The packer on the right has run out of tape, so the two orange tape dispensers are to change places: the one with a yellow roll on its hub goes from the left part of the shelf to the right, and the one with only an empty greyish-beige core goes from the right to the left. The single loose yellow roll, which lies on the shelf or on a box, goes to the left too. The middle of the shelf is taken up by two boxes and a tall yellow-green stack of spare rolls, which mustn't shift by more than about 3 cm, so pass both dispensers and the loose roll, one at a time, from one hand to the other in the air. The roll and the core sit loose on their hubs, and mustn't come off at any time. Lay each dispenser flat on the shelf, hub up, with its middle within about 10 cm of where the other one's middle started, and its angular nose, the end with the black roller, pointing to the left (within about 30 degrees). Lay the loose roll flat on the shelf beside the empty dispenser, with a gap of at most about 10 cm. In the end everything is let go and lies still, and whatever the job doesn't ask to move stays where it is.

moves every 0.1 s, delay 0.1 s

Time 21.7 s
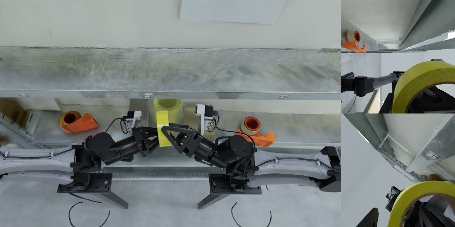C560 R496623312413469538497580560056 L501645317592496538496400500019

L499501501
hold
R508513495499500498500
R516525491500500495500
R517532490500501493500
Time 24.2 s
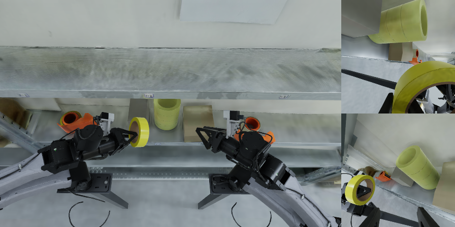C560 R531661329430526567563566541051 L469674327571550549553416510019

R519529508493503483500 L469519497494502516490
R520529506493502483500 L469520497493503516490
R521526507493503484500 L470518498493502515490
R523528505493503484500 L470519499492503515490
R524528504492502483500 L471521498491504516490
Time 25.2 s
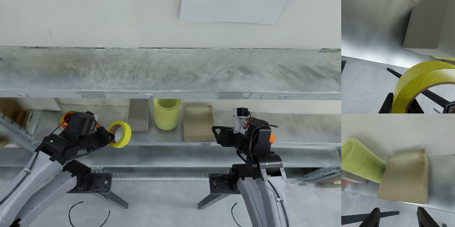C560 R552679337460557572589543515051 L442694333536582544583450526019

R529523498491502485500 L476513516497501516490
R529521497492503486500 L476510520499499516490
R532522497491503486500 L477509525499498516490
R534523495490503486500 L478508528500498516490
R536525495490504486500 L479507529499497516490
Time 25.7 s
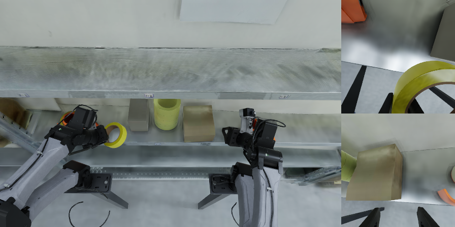C560 R566685338478569569596528503051 L434702337519592535591470528019

R536524496490504486500 L483507530499496515490
R535522498491504486500 L487505530499496513490
R535521499491504487500 L490503528499496511490
R533519500493504488500 L492501525499496510490
R525515500495503490500 L493498518500496507490
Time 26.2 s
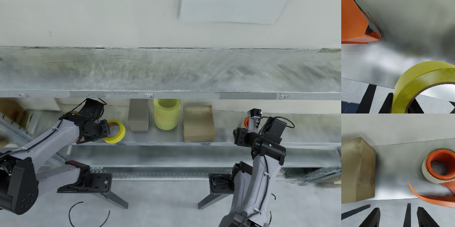C560 R579691338493577564599514494051 L429708345502596528594489531019

R522512501497503491500 L494498514500496506490
R519511501497503493500 L495498511499497505490
R519512500496504494500 L496499511498497505490
R517512500496504495500 L497499510498497505490
R515511500496503495500 L498499509499497504490
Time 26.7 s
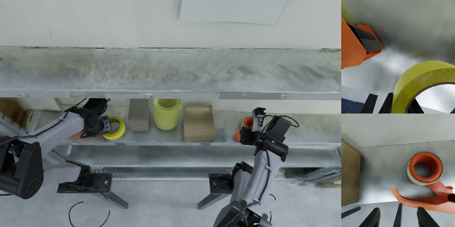C560 R586692340502578563599505491051 L428709349496596527594495533019

R515511499497504496500 L498499507499497504490
R515511499497504496500 L498499507499497504490
R515511499497504496500 L498499507498496504490
R511511498496503497500 L498498506499496503490
R508511497496503498500 L498498504499496502490
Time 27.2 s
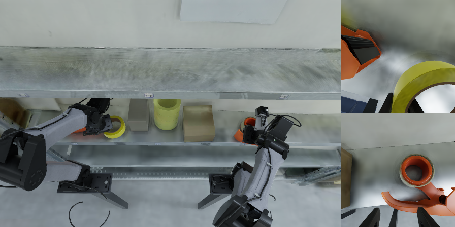C560 R590692341506577563599501489051 L428710351493596525595499532019

R506511496496502499500 L497498502499496502490
R505510496497502499500 L497498502499496502490
R505510496497502499500 L497498501499496502490
R504510496497502499500 L498498501499496501490
R504510496497502500500 L498498500499497501490
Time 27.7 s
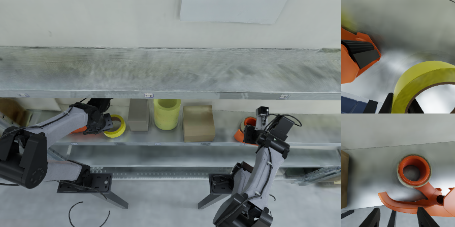C560 R591692341507578563599500488051 L428710352492596525595499532019

R502507497497501500500 L498500498498498501490
R502504498 L498501496
L498501495
L498501496
L499500497
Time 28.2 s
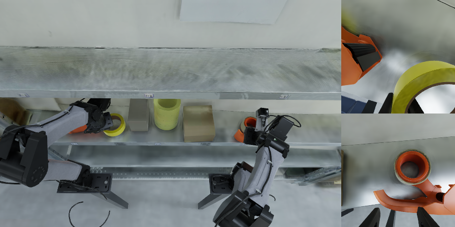C560 R592694340509580560599499487051 L428709353491596525594500535019

hold
hold
hold
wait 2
R506491510503500499500 L499513495499501500490
R513482520506499497500 L497527489497503500490
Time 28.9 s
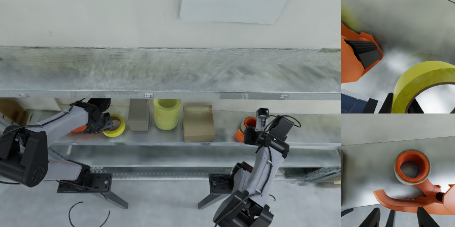C560 R592695340509580560599499487051 L427709352490597524594501535019

R513481520506499497500 L496528488496503500490
R515484531506500496500 L498526492498502499490
R515490540506501496500 L503518502502502497490
R513491535506501497500 L505513505503502496490
R508498538503502499500 L503510505503502497490
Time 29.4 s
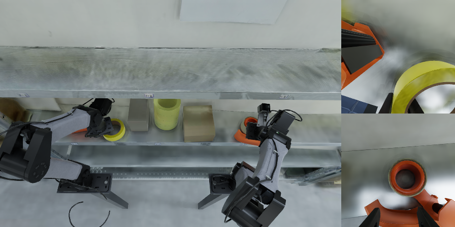C560 R595696347508580559599499488051 L427716350489597522594502534019

R505500540501503499500 L502508505503501498490
R503497536 L501507503
R501500530500504500500 L500508500
R498502524498504500500 L500508498
R498507524496503500500 L500508497
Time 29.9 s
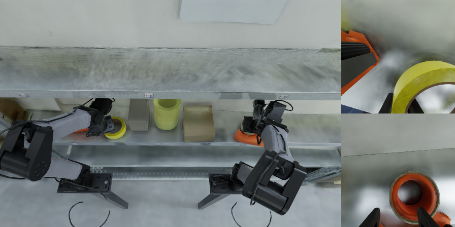C560 R595703356506584554599500489051 L427716352491596525594500534019

R501513521495503501500 L499508497
R504515515495504500500 L499508497499501499533
R504515512495503499500 L499507497499501499533
R502511509496501499500 L500505498499501499526
R502508507497501499500 L500504496
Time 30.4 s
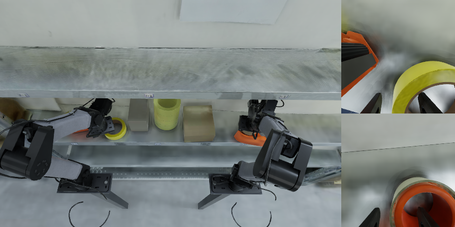C560 R594712358505590544599501488051 L427717352491596526594500534050

R501503505 L502488495499500499500
R500501503 L504472495
R499499503 L504469496500499499500
R499499502 L497461494502500498500
R499499502 L488461486502502498500
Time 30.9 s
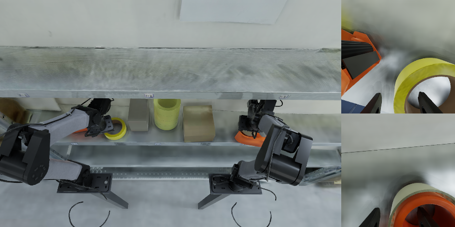C560 R595713359505590543599500487051 L427713352491596527594499533051

R499499502 L483462480501503497500
R499499502 L475473477502505498505
R499498502 L470486474502507498505
R499498501 L470497472502508499500
L469499476505510500500
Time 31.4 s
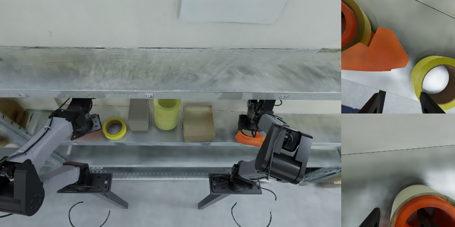C560 R595713360506590543599499487051 L416702347493594535594494534055

R499501498 L469494485508512501500
R499502498 L480491494508511501500
R499501499499499501460 L481488500509512503500
R499500499499499501460 L480486504511513503500
R499500500500499500470 L478485505511510503500
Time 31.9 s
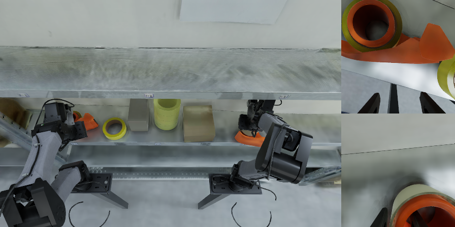C560 R595713360506591542599500487026 L403702342493591541595494530055

R499501499500499500481 L475482508512510505500
R500500500500499500481 L474480512512512506500
R500500500500499500481 L467477513513510507500
L464477514514510508500
L465478515514512509500
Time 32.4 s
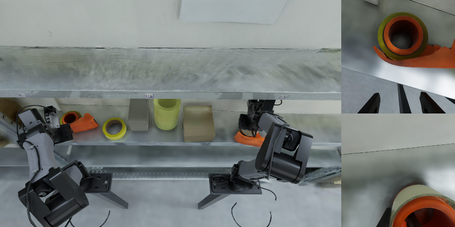C560 R595713360506591541599500486021 L389699340490587548596496528055

L477479515513511508500
L488480515510510507500
R501492498 L496479516509508506500
R501485497 L498481514508506504500
R507479495501495501490 L498482513507504503500
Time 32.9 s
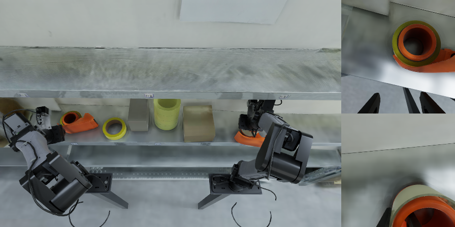C560 R594713359505591540599500487021 L382699341489584553598499522055

R514473495503492502490 L498482512507504503500
R527476492504488502490 L498485510506503502500
R533482489503485502490 L499490506504501502500
R529489489503483502490 L501495503
R528494491502481502490 L500497501
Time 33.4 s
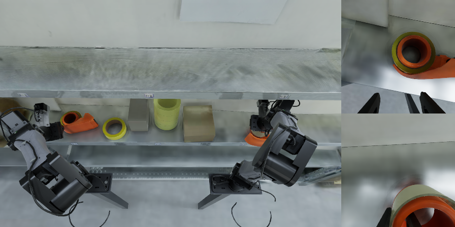C560 R605707355502591541600501493020 L382695344489581558598500518055

R528496492503479502490
R529494494504480502490
R532494496504480501490
R532495497504480501490
R530497498504481502490
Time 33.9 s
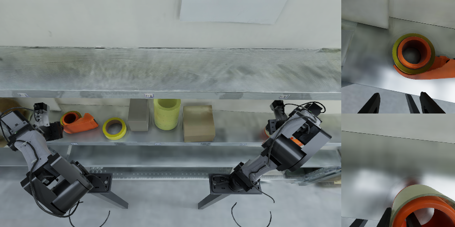C560 R621707352494591540599502511020 L382694344489580559598501518055

R529499498504482502490
R525499499503483502490
R521499500503486502490
R515499500503488502490
R508498499503491503490
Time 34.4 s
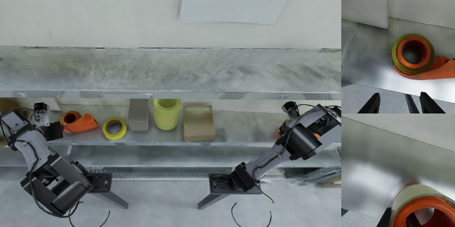C560 R636708351489591540596500529020 L382694344489580559598500519055

R505499499502493503490
R504498500502495504490
R504499501502496504490
R503499500502497504490
R502499500502497504490
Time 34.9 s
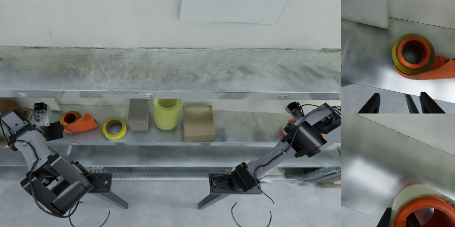C560 R641709351487591539593498536020 L382694344489580559598500519055

R502499500502498504490
R503498500502498504490
R501498500501499504490
R498498500501499504490
R495498499501500504490
